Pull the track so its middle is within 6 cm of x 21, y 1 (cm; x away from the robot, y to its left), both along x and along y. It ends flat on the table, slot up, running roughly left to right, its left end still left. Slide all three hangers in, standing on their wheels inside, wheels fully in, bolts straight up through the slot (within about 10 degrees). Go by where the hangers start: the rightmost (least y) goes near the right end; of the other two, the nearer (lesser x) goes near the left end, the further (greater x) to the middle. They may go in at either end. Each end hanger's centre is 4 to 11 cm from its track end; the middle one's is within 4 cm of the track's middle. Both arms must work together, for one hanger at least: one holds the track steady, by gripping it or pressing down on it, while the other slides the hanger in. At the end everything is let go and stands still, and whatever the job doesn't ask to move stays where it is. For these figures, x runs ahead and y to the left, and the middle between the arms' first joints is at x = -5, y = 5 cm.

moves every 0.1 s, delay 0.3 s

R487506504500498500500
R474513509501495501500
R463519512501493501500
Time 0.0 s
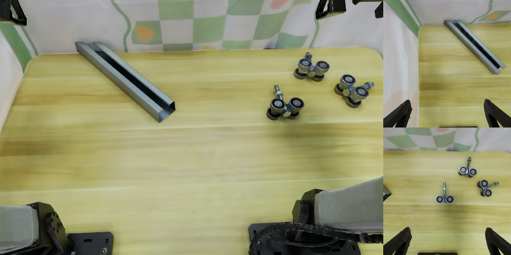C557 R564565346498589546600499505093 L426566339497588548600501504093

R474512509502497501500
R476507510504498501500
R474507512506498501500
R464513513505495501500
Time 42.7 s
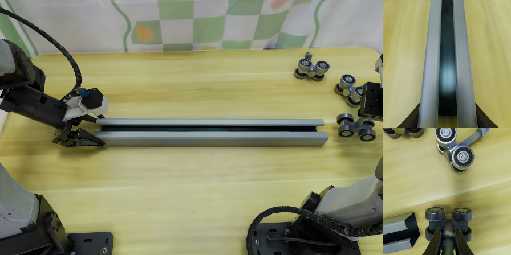C557 R597619337509592538598499479018 L454634332571570502502500400055

R491512492497501500500
R494511492497501500500
R497511492497502500500
R500510492497502500500
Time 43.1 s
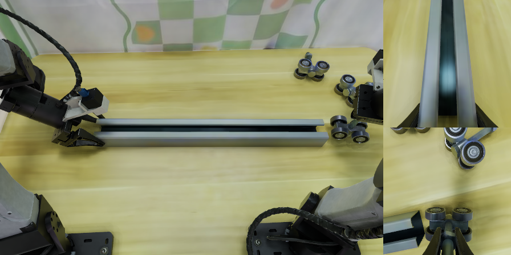C557 R594621336507593537598500480018 L454634332571570502502500400055

R500510492496502500500
R499510492496501500500
R499510492496501500500
R499509492496501500500
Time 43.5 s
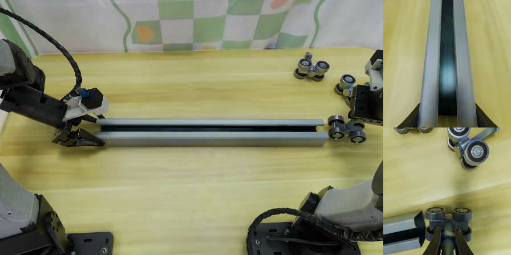C557 R593621336507592538598501479018 L454634332571570502502500400055

R500507494
R501503497
R501502498
hold
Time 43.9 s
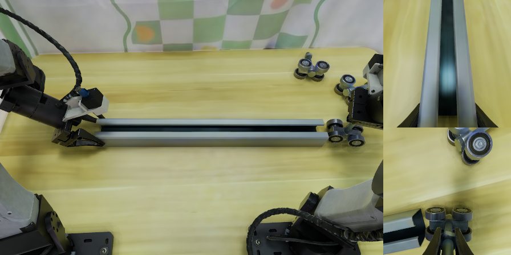C557 R593623335508593535598500479018 L454634332571570502502500400055

hold
hold
hold
hold
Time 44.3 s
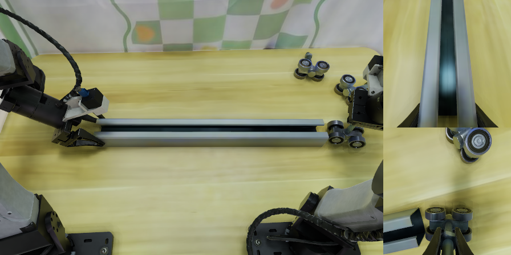C557 R593623334508593535598499478018 L454634332571570502502500400055

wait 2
R497502499
R494504499
R493504499
R492502499
R493499499
R491500496
R489500493
R491500494
